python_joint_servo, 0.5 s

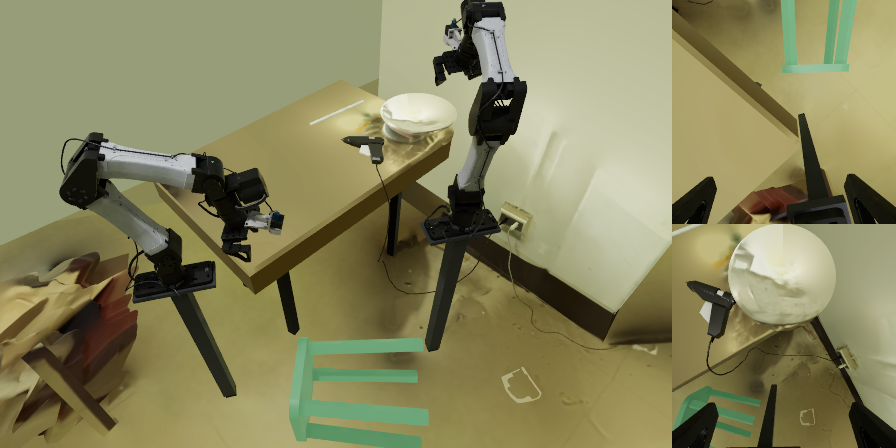R joints -13 76 98 -83 -5 -12, 278 -448 1004, 49 -1 -87, 1 -100 2, 95. L joints -89 68 44 -56 -1 19, 8 186 777, 2 -18 -98, -95 30 -8, 95. Camera -777 97 1610, 69 -12 -72, -21 -98 -4
right.servo_j([-0.224, 1.335, 1.711, -1.447, -0.089, -0.215])
right.gripper.move(0.095)
left.servo_j([-1.550, 1.187, 0.772, -0.970, -0.017, 0.331])
left.gripper.move(0.095)

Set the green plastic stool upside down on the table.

left.servo_j([-1.728, 1.472, 0.711, -0.643, 0.029, 0.510])
